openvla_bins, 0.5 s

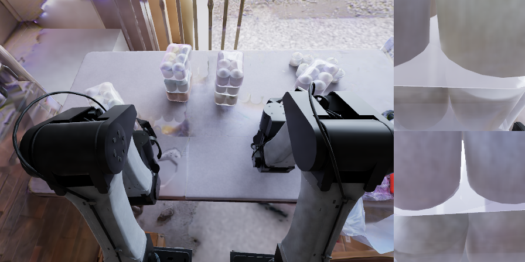R 300 -72 627, 66 -55 52, 74 58 -34, 84. L -218 -9 620, -52 -57 63, 83 -50 24, 85. Camera 560, -4 -48 -88

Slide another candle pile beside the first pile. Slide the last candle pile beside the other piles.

122 127 128 128 124 122 184 130 123 130 128 131 134 185
